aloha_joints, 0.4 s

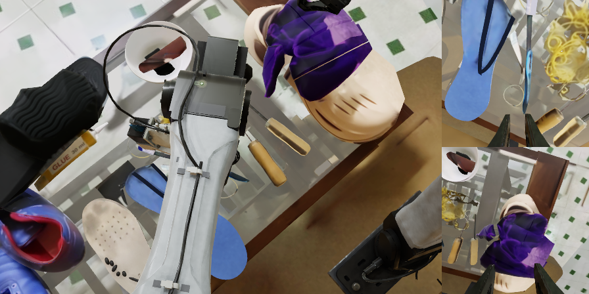R joints -21 101 103 -78 -11 -36, 357 -332 206, 28 9 -96, 29 -96 -1, 44. L joints -48 126 112 -78 -2 -82, 283 -81 81, 0 5 -100, 55 -83 -5, 18. Camera 153 4 746, 21 -17 -96, -64 -77 0
[-0.845, 2.206, 1.962, -1.365, -0.030, -1.429, 0.20, -0.367, 1.764, 1.790, -1.363, -0.190, -0.636, 0.48]

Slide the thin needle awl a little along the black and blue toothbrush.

[-0.657, 1.770, 1.671, -1.440, -0.069, -1.164, 0.30, -0.367, 1.764, 1.790, -1.363, -0.190, -0.636, 0.49]
